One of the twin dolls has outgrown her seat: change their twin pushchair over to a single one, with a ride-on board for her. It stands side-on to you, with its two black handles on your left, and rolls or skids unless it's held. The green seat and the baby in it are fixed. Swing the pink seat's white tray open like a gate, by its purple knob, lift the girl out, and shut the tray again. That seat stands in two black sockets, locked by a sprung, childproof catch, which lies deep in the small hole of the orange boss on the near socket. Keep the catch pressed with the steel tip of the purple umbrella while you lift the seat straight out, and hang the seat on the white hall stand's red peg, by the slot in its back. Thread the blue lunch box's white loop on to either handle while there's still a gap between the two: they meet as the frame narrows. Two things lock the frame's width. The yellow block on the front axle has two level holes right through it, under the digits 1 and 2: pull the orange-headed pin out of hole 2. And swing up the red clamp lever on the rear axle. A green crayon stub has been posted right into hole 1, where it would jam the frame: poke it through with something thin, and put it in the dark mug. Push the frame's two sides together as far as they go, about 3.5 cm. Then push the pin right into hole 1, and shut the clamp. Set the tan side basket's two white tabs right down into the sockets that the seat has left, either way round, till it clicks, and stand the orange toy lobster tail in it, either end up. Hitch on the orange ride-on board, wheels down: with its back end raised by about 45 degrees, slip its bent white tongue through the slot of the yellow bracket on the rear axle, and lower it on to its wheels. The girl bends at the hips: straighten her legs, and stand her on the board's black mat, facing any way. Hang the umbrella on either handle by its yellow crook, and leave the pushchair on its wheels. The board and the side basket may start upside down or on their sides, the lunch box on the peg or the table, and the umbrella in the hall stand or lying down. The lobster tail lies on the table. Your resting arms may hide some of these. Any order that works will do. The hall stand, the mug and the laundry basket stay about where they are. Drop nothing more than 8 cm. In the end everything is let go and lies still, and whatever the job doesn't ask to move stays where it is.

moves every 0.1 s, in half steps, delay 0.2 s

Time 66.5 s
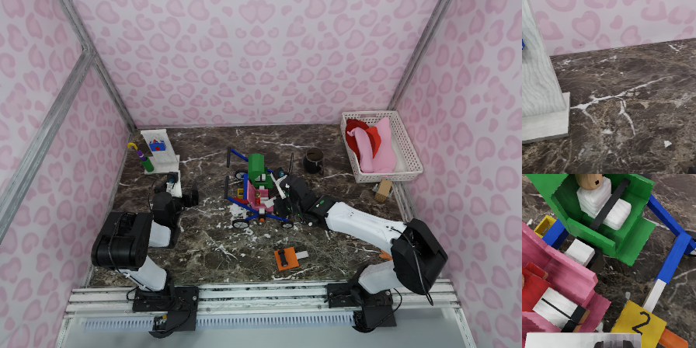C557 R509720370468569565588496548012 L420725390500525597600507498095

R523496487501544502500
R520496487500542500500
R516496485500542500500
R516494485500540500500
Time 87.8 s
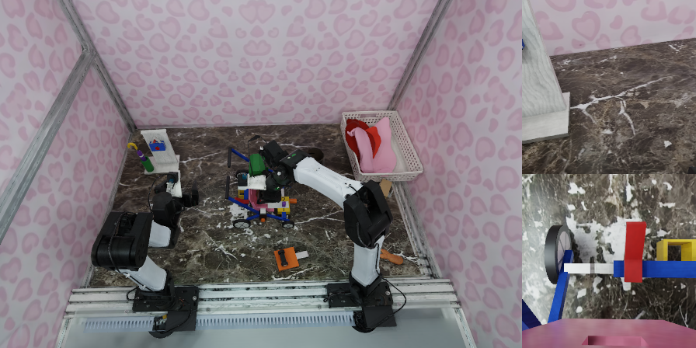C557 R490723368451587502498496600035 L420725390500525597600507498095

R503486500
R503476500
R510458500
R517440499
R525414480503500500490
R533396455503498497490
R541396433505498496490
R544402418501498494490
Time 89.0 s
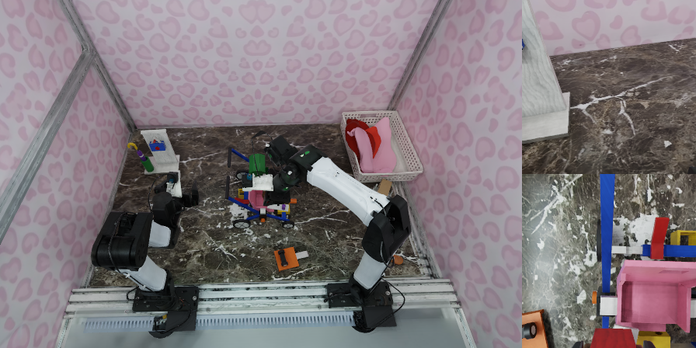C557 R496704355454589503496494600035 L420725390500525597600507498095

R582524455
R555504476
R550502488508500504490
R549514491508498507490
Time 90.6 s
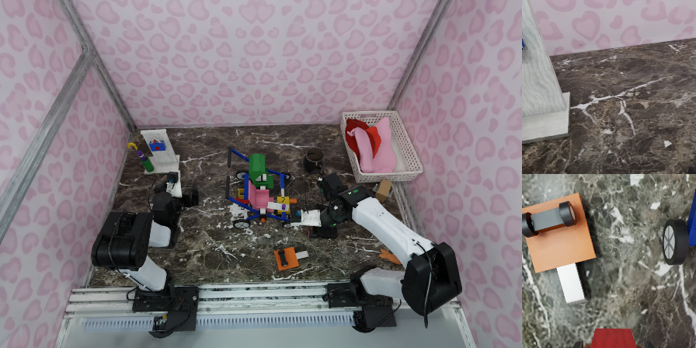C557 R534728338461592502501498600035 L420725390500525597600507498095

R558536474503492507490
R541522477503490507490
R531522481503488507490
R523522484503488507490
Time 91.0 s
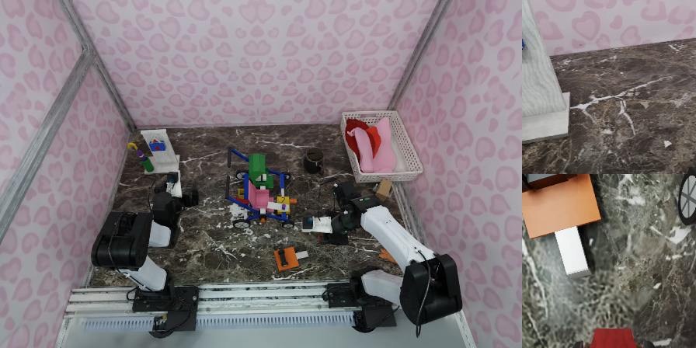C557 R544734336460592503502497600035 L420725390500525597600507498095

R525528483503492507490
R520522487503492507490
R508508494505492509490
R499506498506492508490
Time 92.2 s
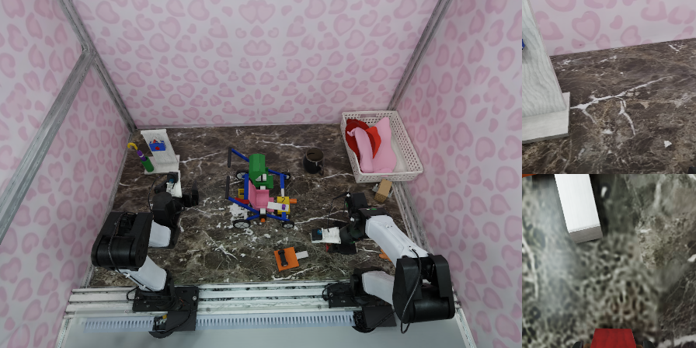C557 R551745333460592503498495600035 L420725390500525597600507498095

R495500497499498506490
R492498493498498507490
R493496495498498507490
R492494493498498507490
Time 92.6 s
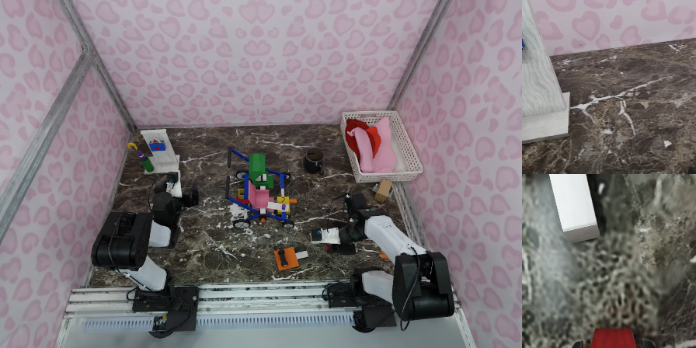C557 R551747333460592504498495600035 L420725390500525597600507498095

R494494492498498507490
R494494492498498507490
R494494492498498507490
R494494492498498507490
R494494492498498507490
R494494492498498507490
R495496491
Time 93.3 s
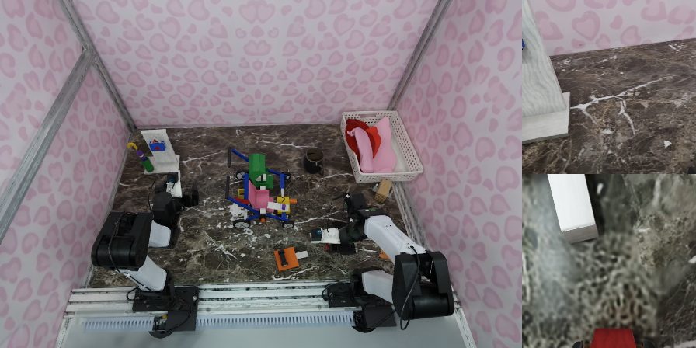C557 R550747333459591504497494600035 L420725390500525597600507498095

R497496493
R498498494
R498498494
R501498494
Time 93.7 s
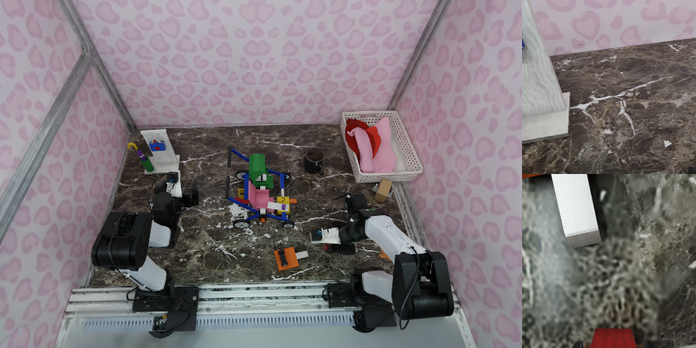C557 R550746333457590504497494600035 L420725390500525597600507498095

R501498494
R501498494
R501498494
R499498496
R499498496
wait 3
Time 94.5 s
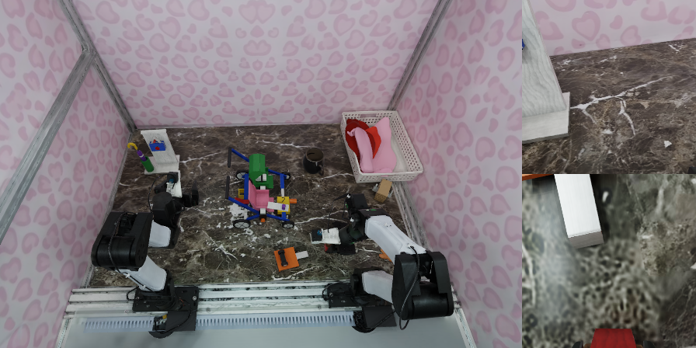C557 R550746333457590503497495600035 L420725390500525597600507498095

R500498497499502498514
R500498497499502498512
R509480498500500500511
R518460501
R522448502
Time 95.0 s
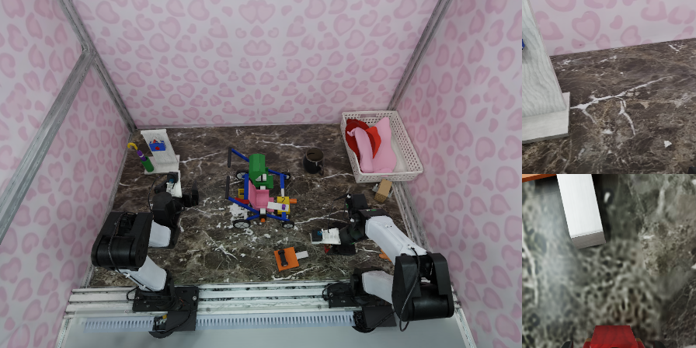C557 R550746332457590503497495600047 L420725390500525597600507498095

R521442506
R517454499
R515462493
R511472494
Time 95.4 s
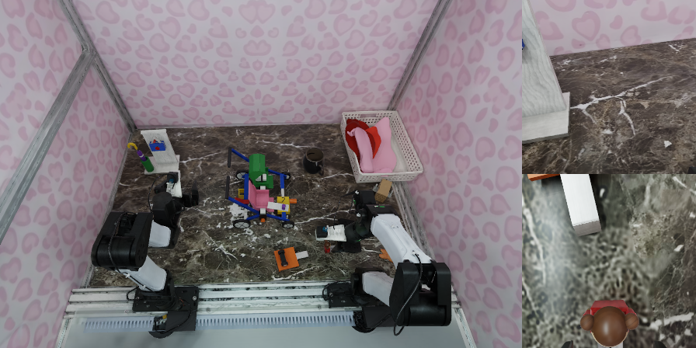C557 R553739333457590505499494600047 L420725390500525597600507498095

R507476499
R504484502
R504488505
R502490506
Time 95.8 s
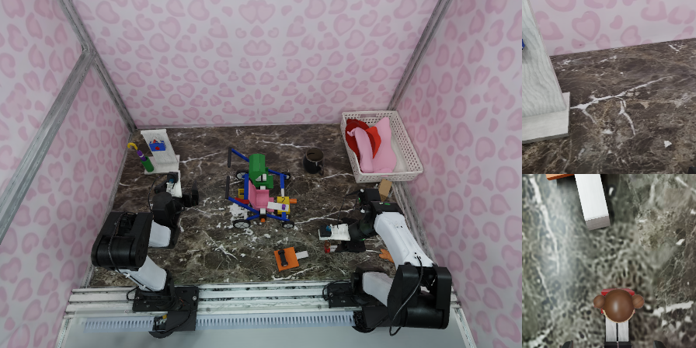C557 R555736332457590502497496600047 L420725390500525597600507498095

R502490509
R502490509
R503490510
R503490510
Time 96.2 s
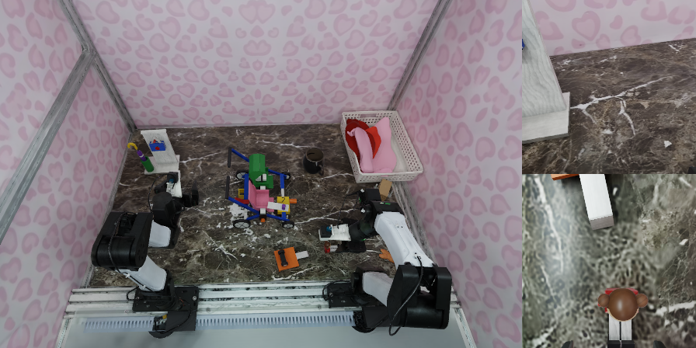C557 R555736331457590502497497600047 L420725390500525597600507498095

R503490510
R500490510
R500490510
R502492509
R502494506
R502494506
R501494507
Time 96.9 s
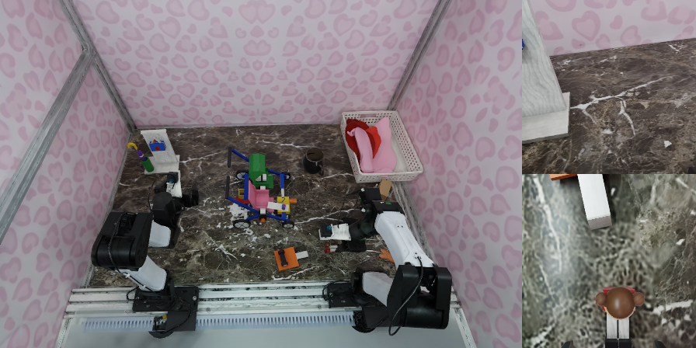C557 R555735332457590502497496600047 L420725390500525597600507498095

R501494507
R501494507
R501494507
R501494507
R502496506
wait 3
R468470508501516502500
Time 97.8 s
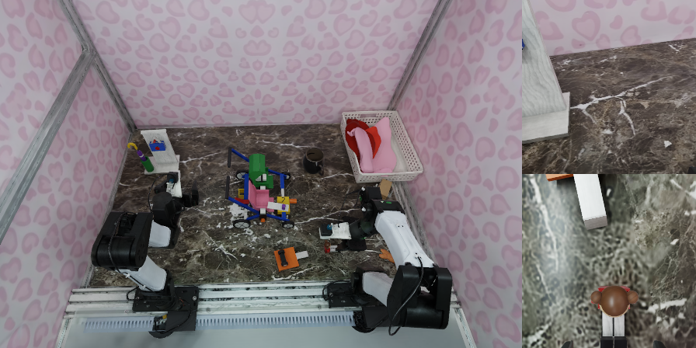C557 R555735332457590503497495600047 L420725390500525597600507498095

R433438516504532505500
R411418523508546507495
R410414526505560509495
R427436528500570510500
R441450535502574509500
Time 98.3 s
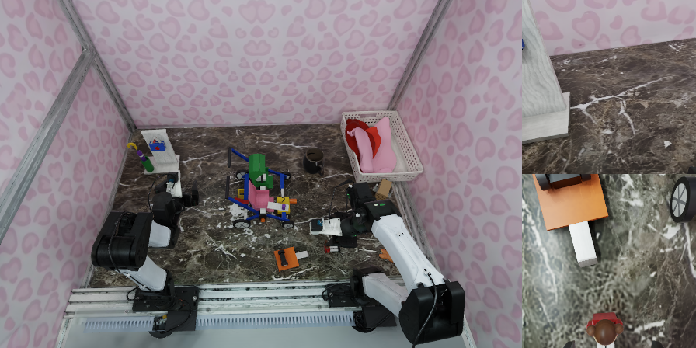C557 R542723333454588511505490599042 L420725390500525597600507498095

R453462540506576508500
R458462547510576510500
R462464551514576512500
R463464553517576512500
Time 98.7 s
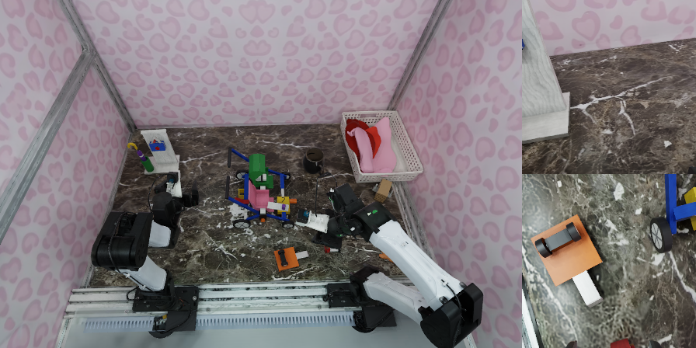C557 R532717334457588521531493595042 L420725390500525597600507498095

R463464553521576514500
R463462556523576515500
R466466556523576515500
R467466558524574517500
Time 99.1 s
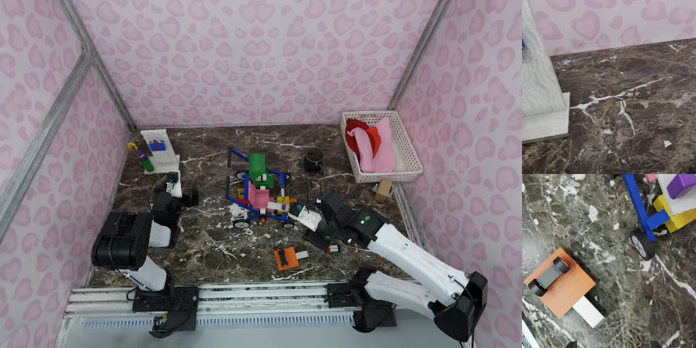C557 R527715336463586535556491582042 L420725390500525597600507498095

R467466555525574518500
R469466554526572520500
R469466551526572520500
R468466549528572521500
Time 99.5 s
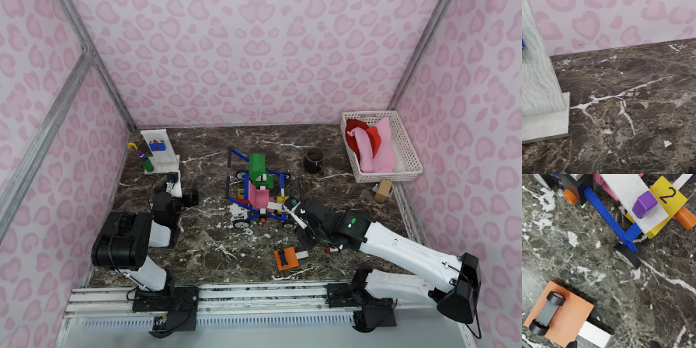C557 R523714339474584548577488563042 L420725390500525597600507498095

R468464546528570521500
R471466544528570521500
R474466541528570519500
R477470539527570517500
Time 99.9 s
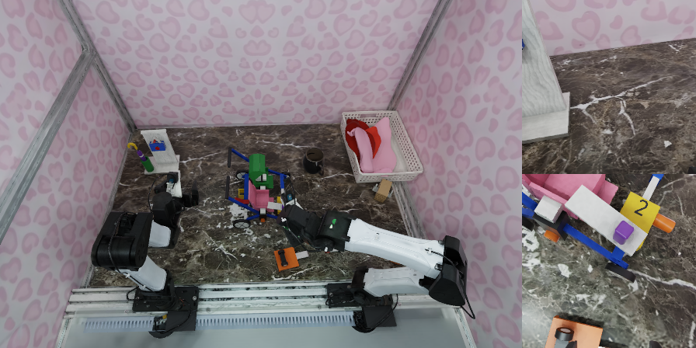C557 R518712343486580558591488539042 L420725390500525597600507498095

R479472535527568517500
R482474532528566516500
R487476531527562514500
R489478532526558513500
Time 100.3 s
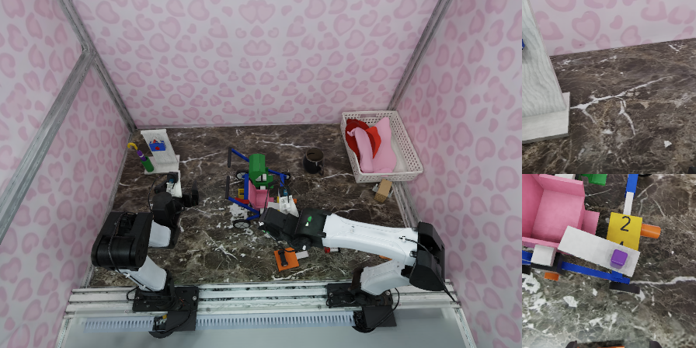C557 R514711346499577564599490514042 L420725390500525597600507498095

R499486531523544510500
R505490529521530506500
R507496528521520504500
R504496530520514502500
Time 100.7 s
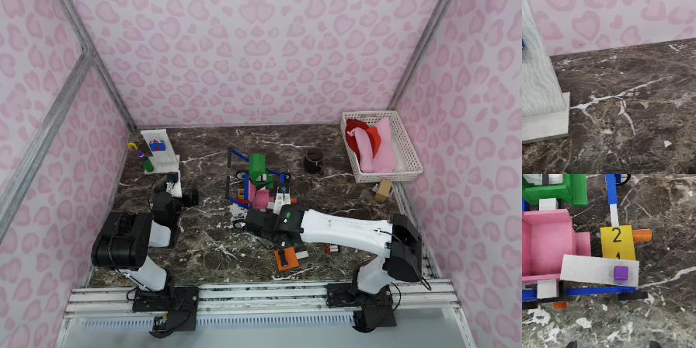C557 R511710349511574566599495490042 L420725390500525597600507498095

R503496529518512501500
R503498529517508502500
R503500529516508500500
R503498526516506500500
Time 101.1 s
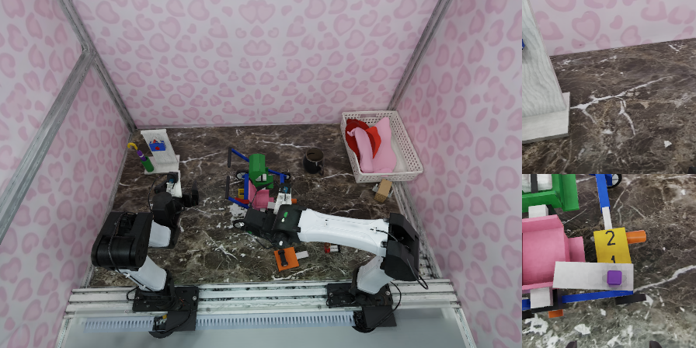C557 R512711350514574566599495485042 L420725390500525597600507498095

R503500523516504497500
R502500519516504497500
R504500517516504497500
R504500517515504496500
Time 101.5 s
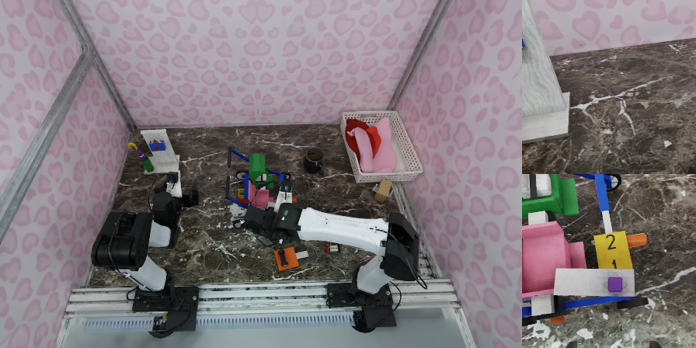C557 R512711351513574566599497483042 L420725390500525597600507498095

R504500517515504496500
R504498517515504496500
R504498517515504496500
R504498517515504496500
R504498517515504496500
R504496517515504496500
R504496517516504497500
R504496515513502497500
R504496515513502497500
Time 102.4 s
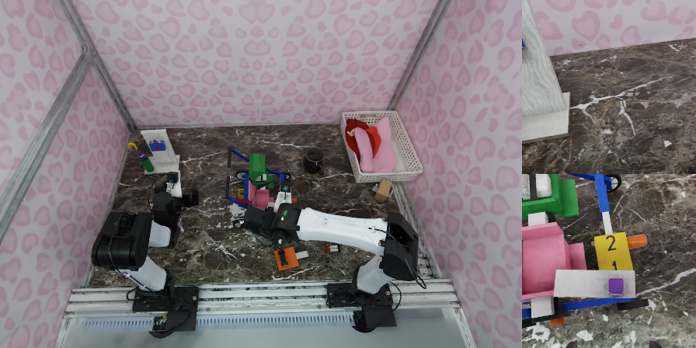C557 R512711351514573567599496483042 L420725390500525597600507498095

R506498513512502498500
R506498513512502498500
R506498513512502498500
R504494512512502498500
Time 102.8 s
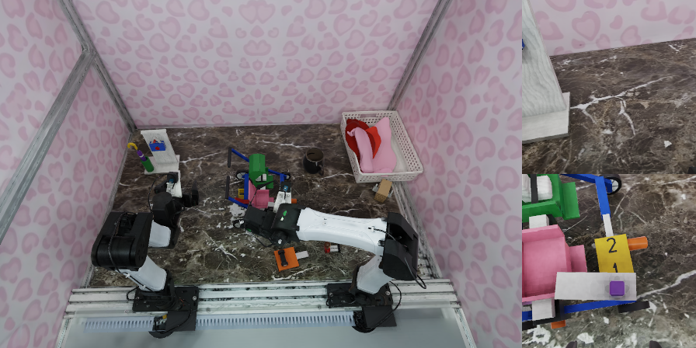C557 R512711352514572568598497483042 L420725390500525597600507498095

R504494512512502498500
R506494513512502498500
R506494513512502498500
R507494512512502498500
R507494512510502497500
R507494512512502498500
R507492512512502498500
R506492513512502498500
R504492512512502498500
R504492512512502498500
R508502522510504497500
R511512532510504497500
R511520540512502496500
R511526540509500495500
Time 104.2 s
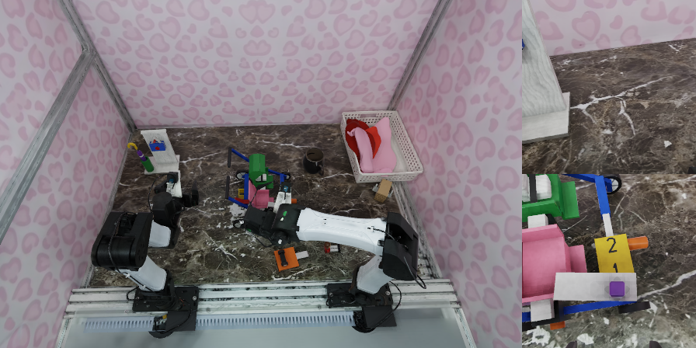C557 R512712353514572568598497482042 L420725390500525597600507498095

R503522536510500497500
R499518534510500500500
R497514525510500500500
R499512524509500498500
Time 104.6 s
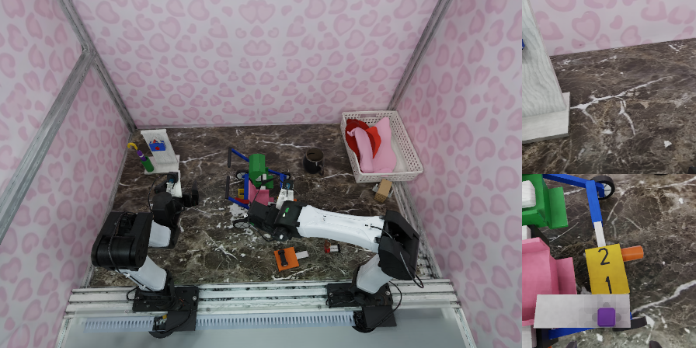C557 R514716357516572568598496481042 L420725390500525597600507498095

R500512523509500498500
R502512522509500498500
R504514520507500497500
R501512520506500498500
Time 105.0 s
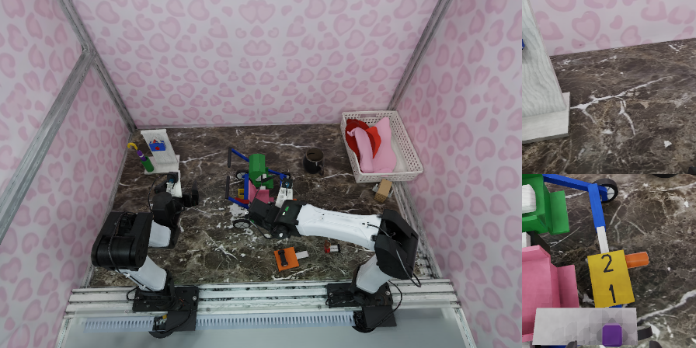C557 R514717359516571568598496481042 L420725390500525597600507498095

R501510517507500499500
R501510514507500499500
R500508510506500498500
R500502510507500499500
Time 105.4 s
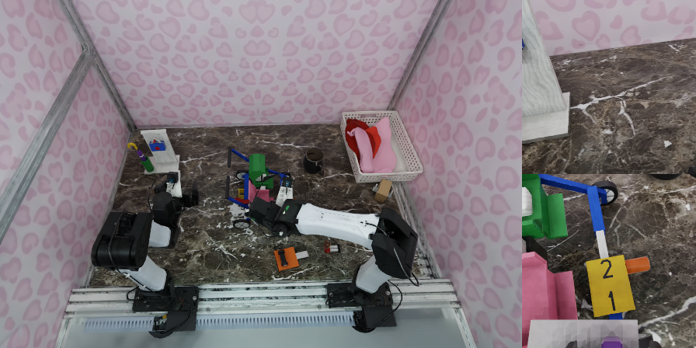C557 R514719361516571569598496482042 L420725390500525597600507498095

R502502509506500498500
R502502509507502499500
R502502509506502498500
R502502509506502498500
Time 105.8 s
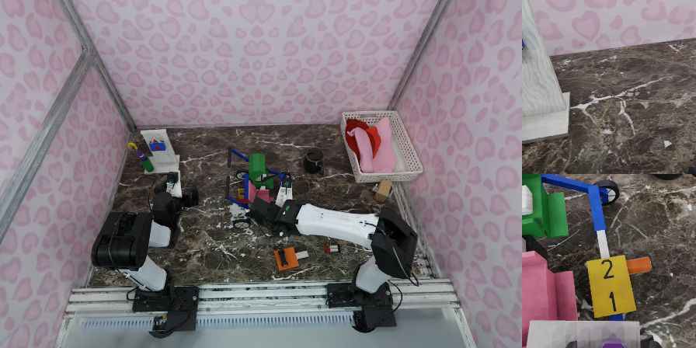C557 R514719361515571569598496482042 L420725390500525597600507498095

R502502509507502499500
R502500509506502501500
R502500509506502501500
R503500507507502499500
R502500509507502499500
R501500507506502501500
R501500507506502501500
R501500507507502499500
R501500507506502501500
R501500507506502501500
R501500507507502499500
R501500507506502501500
R501500507506502501500
R501500507506502501500
R501500507507502499500
R501500507507502499500
R503500507
R503502507
R505502506
R504500505
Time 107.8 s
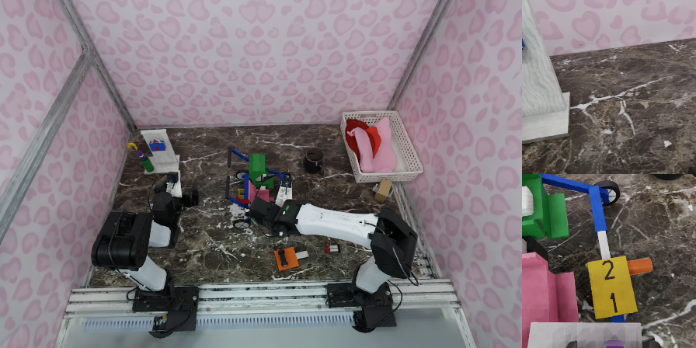C557 R514719361515571569598496482042 L420725390500525597600507498095

R505500506
R505500506
R503500507
R505500506
R503500507
R505500506
R505500506
R505500506
R505500506
R505500506
R502498506
R502496506
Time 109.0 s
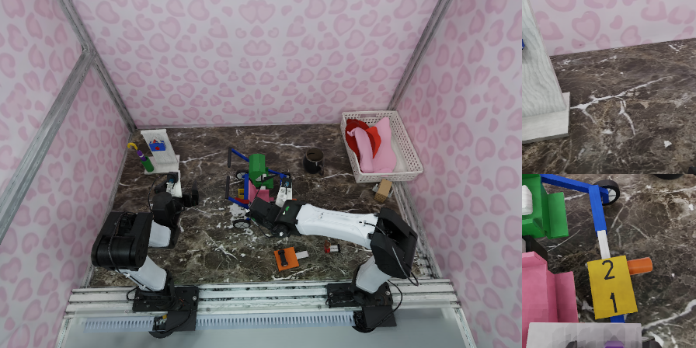C557 R514720361516570569598496482042 L420725390500525597600507498095

R501498504
hold
hold
hold
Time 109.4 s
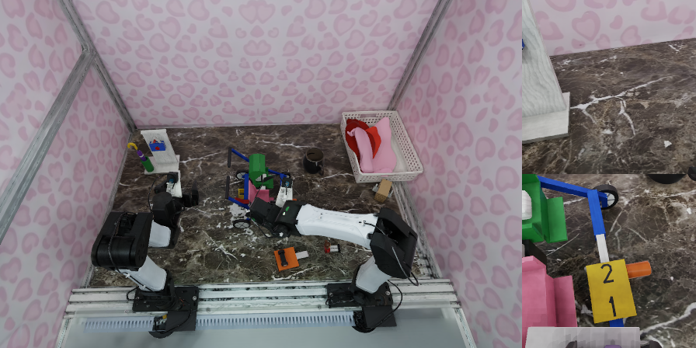C557 R514719362516569571598496481042 L420725390500525597600507498095

R501500502500500500495
R501500502500500500495
R500500500500500500495
R500500500499500498495
R500500500499500498495
